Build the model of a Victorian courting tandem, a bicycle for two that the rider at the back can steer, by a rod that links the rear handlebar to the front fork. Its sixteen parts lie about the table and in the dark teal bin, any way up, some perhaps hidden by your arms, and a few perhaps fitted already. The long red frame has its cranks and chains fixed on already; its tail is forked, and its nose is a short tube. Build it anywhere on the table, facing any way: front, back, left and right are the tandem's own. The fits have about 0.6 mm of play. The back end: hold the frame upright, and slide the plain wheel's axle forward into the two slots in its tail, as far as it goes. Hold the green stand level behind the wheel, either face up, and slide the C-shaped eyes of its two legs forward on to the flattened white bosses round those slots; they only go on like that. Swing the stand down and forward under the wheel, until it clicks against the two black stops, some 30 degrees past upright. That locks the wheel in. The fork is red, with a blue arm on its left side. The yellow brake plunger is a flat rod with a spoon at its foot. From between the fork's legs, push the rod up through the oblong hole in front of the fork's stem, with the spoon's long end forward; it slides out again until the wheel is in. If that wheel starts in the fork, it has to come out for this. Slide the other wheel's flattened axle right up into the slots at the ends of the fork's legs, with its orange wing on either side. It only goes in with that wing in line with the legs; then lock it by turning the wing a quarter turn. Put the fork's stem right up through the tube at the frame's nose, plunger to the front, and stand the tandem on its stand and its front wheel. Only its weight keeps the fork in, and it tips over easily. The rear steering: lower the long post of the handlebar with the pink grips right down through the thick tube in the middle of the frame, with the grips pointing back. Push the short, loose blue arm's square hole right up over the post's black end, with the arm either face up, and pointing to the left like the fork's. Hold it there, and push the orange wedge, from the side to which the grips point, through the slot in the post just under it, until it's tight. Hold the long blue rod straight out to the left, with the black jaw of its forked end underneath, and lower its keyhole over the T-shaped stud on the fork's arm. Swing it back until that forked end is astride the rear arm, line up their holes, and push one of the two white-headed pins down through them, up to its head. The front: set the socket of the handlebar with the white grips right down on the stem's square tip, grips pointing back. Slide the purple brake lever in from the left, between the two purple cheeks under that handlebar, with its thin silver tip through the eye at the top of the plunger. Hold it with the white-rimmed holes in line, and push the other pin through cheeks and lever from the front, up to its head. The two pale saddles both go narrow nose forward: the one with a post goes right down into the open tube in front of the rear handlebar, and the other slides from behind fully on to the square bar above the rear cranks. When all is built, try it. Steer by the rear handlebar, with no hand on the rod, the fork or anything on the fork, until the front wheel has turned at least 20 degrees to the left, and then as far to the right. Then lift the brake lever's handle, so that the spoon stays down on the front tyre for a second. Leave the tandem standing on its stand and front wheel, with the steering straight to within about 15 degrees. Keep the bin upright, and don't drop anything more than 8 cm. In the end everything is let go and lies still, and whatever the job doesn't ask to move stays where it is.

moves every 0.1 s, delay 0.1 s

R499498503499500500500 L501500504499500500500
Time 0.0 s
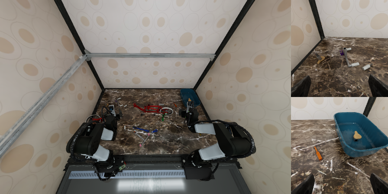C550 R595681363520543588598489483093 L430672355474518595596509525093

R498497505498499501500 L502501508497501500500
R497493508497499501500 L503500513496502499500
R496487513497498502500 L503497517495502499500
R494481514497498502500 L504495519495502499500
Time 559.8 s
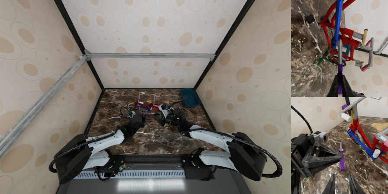C550 R515658331414530541550534580025 L504663338549538578515408535007

L503492502503501497493
L502496501
hold
hold
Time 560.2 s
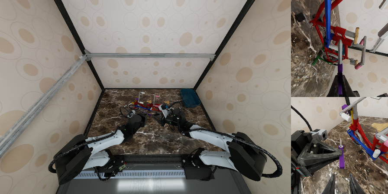C550 R515658331414530541550534580025 L504660338550534579512406532007

hold
L500502500
L500502500
L500502499
L500502499
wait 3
R496501502 L500502499
R491502504
R488502507
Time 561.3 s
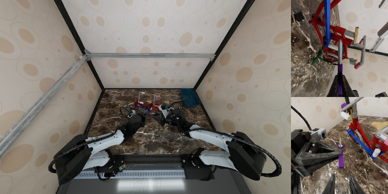C550 R515661331415533541551535579025 L505660338551533579512406532007

R485496508502500503500
R487487508504500504500
R488484508505500505500
R489483507505500505500
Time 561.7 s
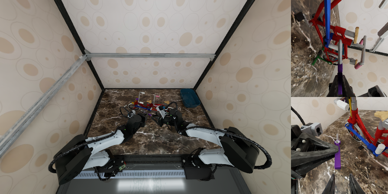C550 R512664332415535540551535578025 L505660338551534579512406532007

R488486507504500504500
R489487507504500504500
R489487507504500504500
R489487507504500504500
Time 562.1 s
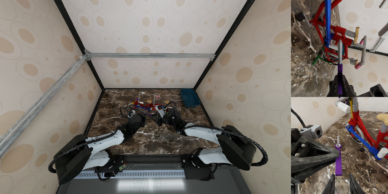C550 R510664333415534540551536578025 L505660338551534579512406532007

R490487506504500503500
R492486505504500503500
R494485504504500503500
R495487503504500503500
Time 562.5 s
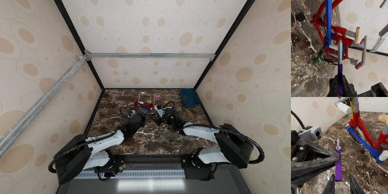C550 R509664334415534540551535578025 L504661338551534579513406532007

R495487503503499503500
R495487503503499503500
R496488503503499503500
R497492501502499502500
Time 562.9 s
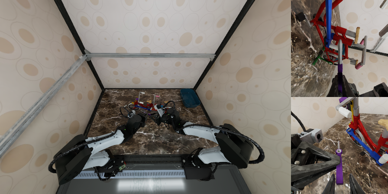C550 R508661335415532541551534579025 L504661338551534579513406532007

R499497499
R499498499
hold
hold
hold
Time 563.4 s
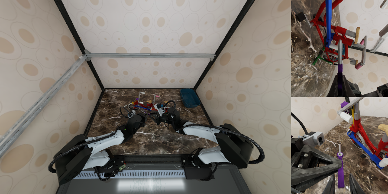C550 R508661335414531541550534579025 L504661338551534579512406532007

hold
R500500499500500500475
R500500500500500500475
R501500500500500500491
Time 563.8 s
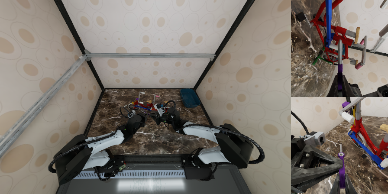C550 R508661335414531540550535580009 L504661338551534579512406532007

R501500501500501500491
R501500500500501500491
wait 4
L500500501500500500524
L500500500500500500524
L500500500500500500519
hold
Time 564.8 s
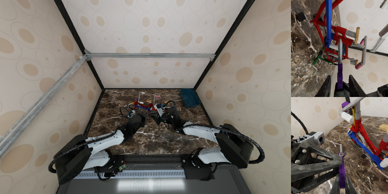C550 R508661335414531541550534579009 L504661338551534579512406532030

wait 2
L498499497
L497498495
L494496491
L492498489
L492500488
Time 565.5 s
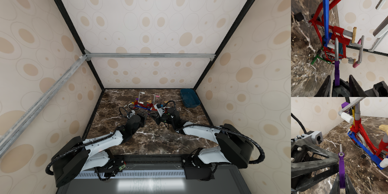C550 R508660335414530541550534579009 L503658336551532580511406531030

L493503489
L494504491
L494505491498499502500
L493504491498499502500
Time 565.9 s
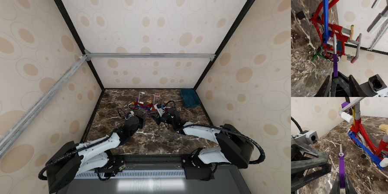C550 R508661335414531541550534579009 L502657334552532579511406531030

L492504492499498502500
L493504494499498502500
L495505497499498503500
L496506499499498503500
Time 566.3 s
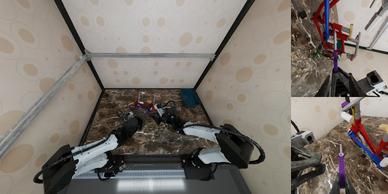C550 R508661335414531541550534579009 L501656331553532579511406531030

L497506499499498502500
L498505499
L498505499
L498504500
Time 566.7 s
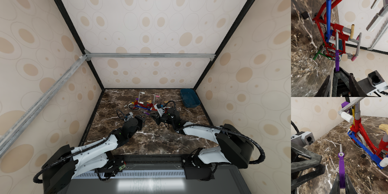C550 R508661335414531541550534579009 L501657331552533579511406532030

L498503501
L499502500
L499502500
hold
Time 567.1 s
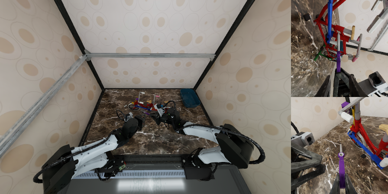C550 R508661335414531541550534579009 L500657331551533580512406532030

hold
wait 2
L497491503502500501500
L494482507504499502500
L489467511508498503500
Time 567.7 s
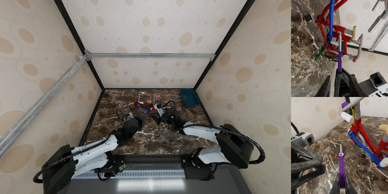C550 R508661335414531541550534579009 L500658331550534579512406532030

L485452515512497503500
L480437517516497504508
L475432516517496505508
L470430512518496509500
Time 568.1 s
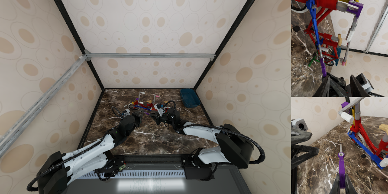C550 R508661335414531541550534579009 L494646335546527585513404524036

L467432509518496512500
L466439507517496517500
L467445507515496521500
L473460508512499525500
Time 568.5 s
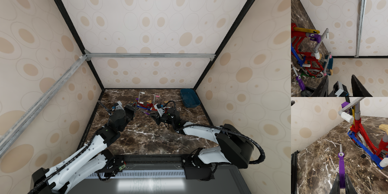C550 R508661335414531541550534579009 L483626339537515592520402508038

L479470509509500528500
L485482510507503529500
L490488511505504530500
L493496515503506530500
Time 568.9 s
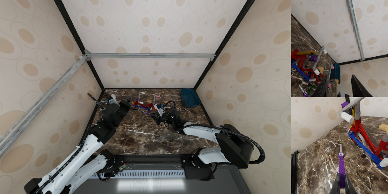C550 R508661335414531541550534579009 L474618342529516594543410502038

L495500517502507530500
L496503518501508530500
L498504519500509529500
L498507520500511529500
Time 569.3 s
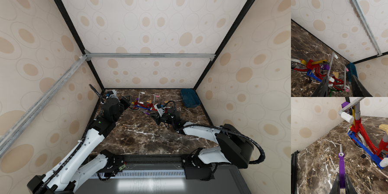C550 R508661335414531541550534579009 L471621348526526593566425502038

L498509521499512528500
L497513522498513527500
L498514522498514526500
L497516522497515526500
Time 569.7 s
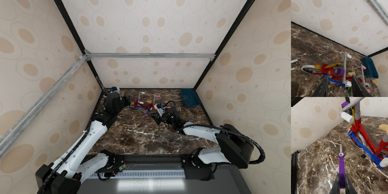C550 R508661335414531541550534579009 L469628355525539589584445501038

L497518522497516525500
L495520523497517524500
L494522523496518523500
L492523522496519522500
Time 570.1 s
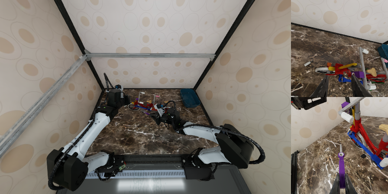C550 R508661335414531541550534579009 L466638362524552582594466494038

L492524522496521522500
L490525520496522520500
L489527520496523519500
L494516514498518513500
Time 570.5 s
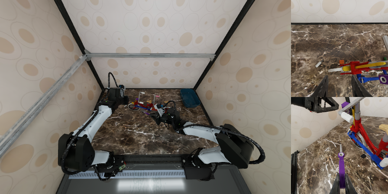C550 R508661335414531541550534579009 L461650368524564573597485481038

L494517513498519512500
L492519513498520511500
L491515514498518509500
L489522512497519509500
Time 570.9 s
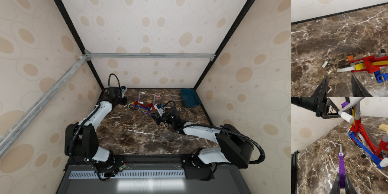C550 R508661335414531541550534579009 L456660372525572564594497466038

L489524511497521508500
L491520510498519507500
L488524509497520506500
L488526508497522505500
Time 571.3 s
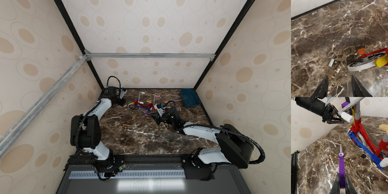C550 R508661335414531541550534579009 L451669374528578556588503452038

L489523508498520504500
L487527506498521503500
L488527503498522501500
L490521504499520500500
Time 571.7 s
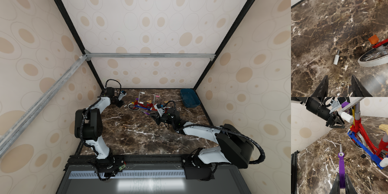C550 R508661335414531541550534579009 L446678376531582548580505440038

L492519502499518499500
L496516501500516498500
L498514501500515497500
L498512501500512496500
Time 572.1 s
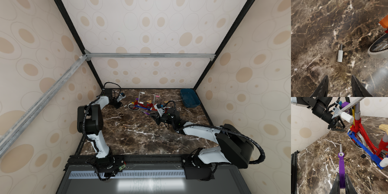C550 R508661335414531541550534579009 L441687377535584541570505429038

L502509502500509496500
L505506503500507496500
L508505504500505496500
L508505505500504495500
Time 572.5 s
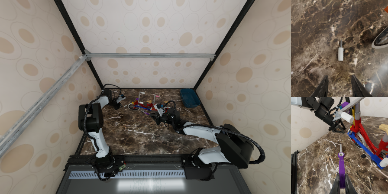C550 R508661335414531541550534579009 L440690377537584539566505425038

L509506506500504495500
L508506507501503495500
L508502508502503496500
L508499507502503496500
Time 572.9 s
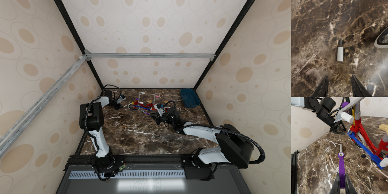C550 R508661335414531541550534579009 L440693377537585537566504425038

L508498506502503496500
L508498505502503495500
L507498505501503495500
L507498504501503495500
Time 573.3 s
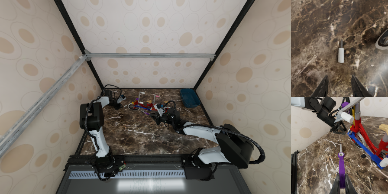C550 R508661335414531541550534579009 L441693377538584538566504425038

L506498503501503496500
L504498501501502497500
L503499500
hold
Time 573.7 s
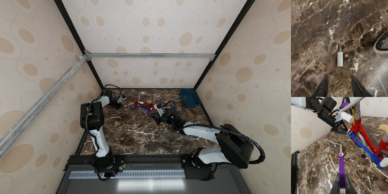C550 R508661335414531541550534579009 L442692378542583538564503423038

hold
hold
hold
L502506503498500499489
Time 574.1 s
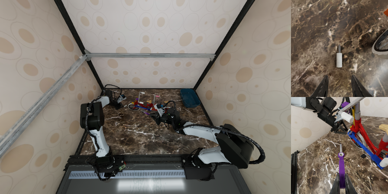C550 R508661335414531541550534579009 L443692378542582538564502423038

L505511506496501497489
L507515508495501496494
L509515504494502495500
L509511500494501495500
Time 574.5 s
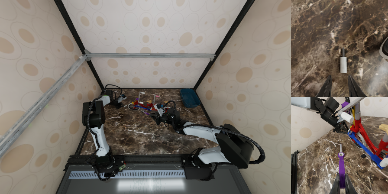C550 R508661335414531541550534579009 L443695382544582537563500423027

L509507498495501497500
L508506497496500498500
L508506497496500498500
L507507497497500499500
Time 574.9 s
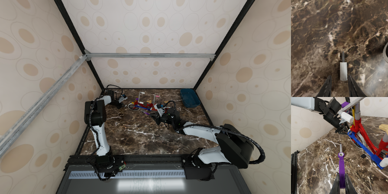C550 R508661335414531541550534579009 L445698383547582534562497422027

L506508498497499499500
L505507499
L504506500
L503504500
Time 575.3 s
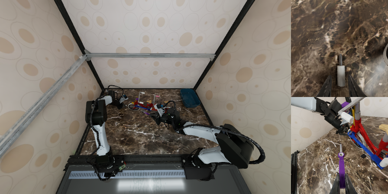C550 R508661335414531541550534579009 L447700383547582533561496421027

L502502500
hold
hold
L501501499499498499473
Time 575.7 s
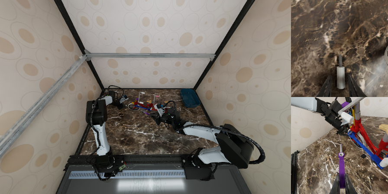C550 R508661335414531541550534579009 L447701383548582532562495421027

L501501499499499500472
L500501499499499500489
L500501498499500500490
L500501499499500500490
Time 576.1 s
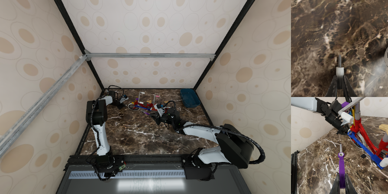C550 R508661335414531541550534579009 L447701383548582533562495422011

L499496499
L499491499
L500485499
L500480498
L500476498
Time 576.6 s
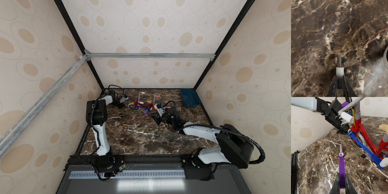C550 R508661335414531541550534579009 L447699383548582532562494422011

L500472497
L499473498
L500476498
L499478499
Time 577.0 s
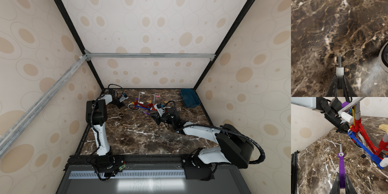C550 R508661335414531541550534579009 L447698383548582530562492422011

L499479500
L499479501503500501490
L499479501504500501490
L499482501503500501490
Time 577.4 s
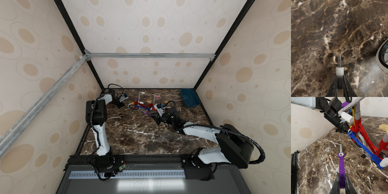C550 R508661335414531541550534579009 L447695382548582530562492422011

L499488501
L499498500
L500504498
L500504498
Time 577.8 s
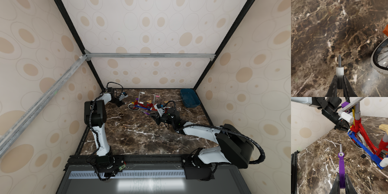C550 R508661335414531541550534579009 L447691383548582532562494422011

L500504499
L500504499
L500504499
L500504499
L499504499
L499504499
L499504499
R493499502499502502491 L502498499501502501490
R487497504497504504491 L505493498503505503490
R478495506495507506491 L509485497504508505490
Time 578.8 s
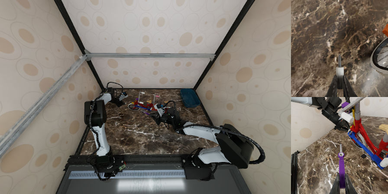C550 R507660334414530541550536579009 L448691383548582532562495421011

R473494509493510508491 L511477496506511507490
R467489512492513511491 L512467495509514508490
R465484513492516514491 L513457497511515509490
R463481512491518518491 L514450496513518510490
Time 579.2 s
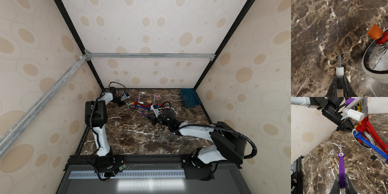C550 R497660333414528544552546572009 L452687380546584529552501415011

R462481511489519520491 L516449493514519512490
R464480510489520522491 L516450488514521512490
R467479510488520523491 L515452485513521513490
R480482511492517518491 L509464490510515510490
